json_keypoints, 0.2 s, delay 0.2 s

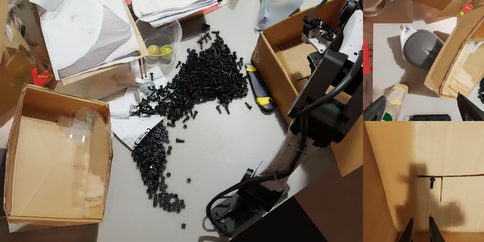R 153 -542 94, 3 5 -100, -19 -98 -6, 17. L 269 274 304, 43 -2 -90, -1 -100 2, 92. Camera -14 -18 932, 29 -19 -94, -55 -84 0
{"right": {"points": [148.9, -548.0, 214.2, 156.5, -523.4, 95.5, 149.3, -559.7, 93.3]}, "left": {"points": [217.1, 276.0, 412.2, 268.5, 217.9, 304.9, 269.5, 329.7, 303.0]}}

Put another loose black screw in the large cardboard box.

{"right": {"points": [169.8, -475.6, 292.3, 181.7, -460.6, 172.4, 185.3, -497.2, 173.8]}, "left": {"points": [217.1, 276.0, 412.2, 268.5, 217.9, 305.0, 269.6, 329.7, 303.1]}}
